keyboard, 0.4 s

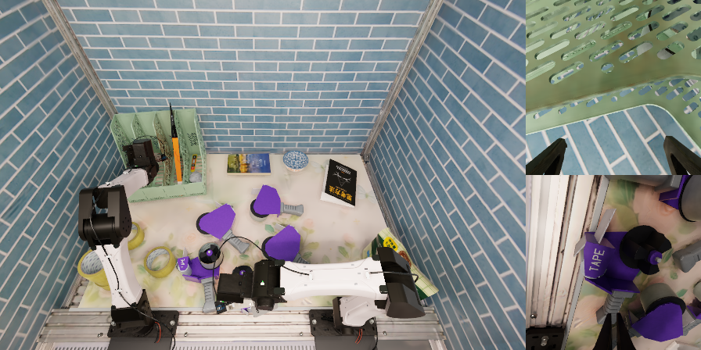R -7 748 185, -8 97 24, -34 -25 91, 5. L -532 716 668, -76 35 55, 2 85 -52, 90. Camera 880, 1 77 64, 100 -1 0

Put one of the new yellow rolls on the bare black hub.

R> x1 L> d4 r11 s29 k2 l1 x39
